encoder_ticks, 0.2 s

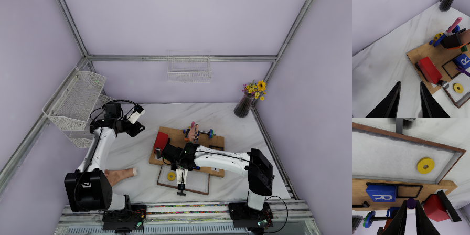R joints 65 106 84 -57 14 -114, 198 36 103, 28 7 -96, 3 100 8, 14. L joints 5 83 73 -45 31 37, 370 243 218, 52 -49 -70, -68 -74 1, 38. Camera -119 71 883, 63 -2 -77, -2 -100 1
2793,3254,3008,1405,2203,752,14,2101,2992,2873,1540,2404,2466,38

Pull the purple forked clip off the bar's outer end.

2796,3302,2991,1458,2258,715,0,2101,2992,2873,1540,2404,2466,37
